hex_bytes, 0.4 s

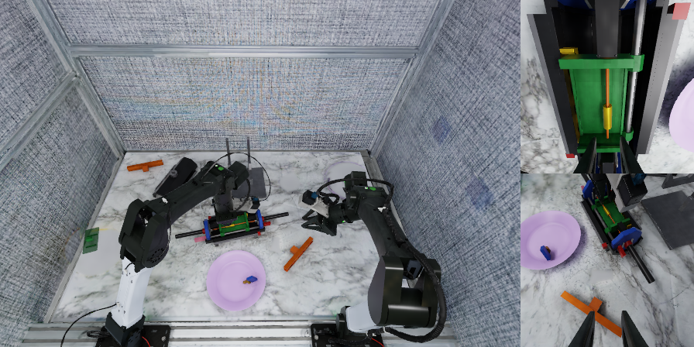R 146 717 414, -73 66 16, 22 0 98, 26. L -110 803 464, 1 100 -1, 23 -1 -97, 21. Camera 887, 0 76 65, 100 -1 0

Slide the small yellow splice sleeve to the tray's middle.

800800800800800800B9380481D8E17F7835800C8A
